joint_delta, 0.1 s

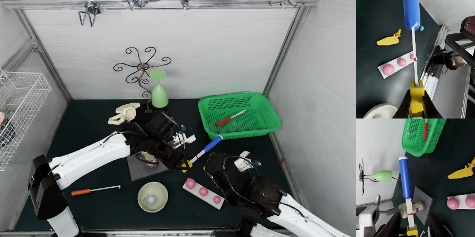R joints 55 42 52 -52 37 103, 203 -192 255, 83 12 -54, -47 -37 -80, 41. L joints -52 101 92 -48 32 -11, 203 -91 218, -14 -69 -71, -72 -42 55, 16. Camera -140 -65 878, 65 0 -76, -1 -100 0

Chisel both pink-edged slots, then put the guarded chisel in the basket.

R389454521402300457499 L511532483485614592484
